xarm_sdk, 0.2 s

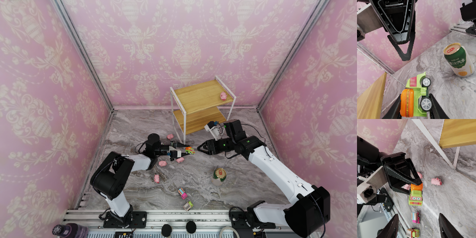R 272 -70 229, 21 77 -61, 50 -62 -61, 55. L 286 3 178, 3 -100 -6, -78 2 -62, 36. Camera -101 42 906, 63 1 -77, 0 -100 -1
right.set_servo_cartesian([271.7, -70.2, 229.4, -134.8, -30.6, 11.8])
right.set_gripper_position(498)
left.set_servo_cartesian([286.5, 3.4, 178.1, -95.4, -51.2, -174.3])
left.set_gripper_position(320)

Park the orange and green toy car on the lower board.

right.set_servo_cartesian([269.5, -65.8, 226.8, -133.8, -30.2, 11.8])
right.set_gripper_position(499)
left.set_servo_cartesian([286.3, 3.1, 177.8, -95.5, -51.1, -174.2])
left.set_gripper_position(0)
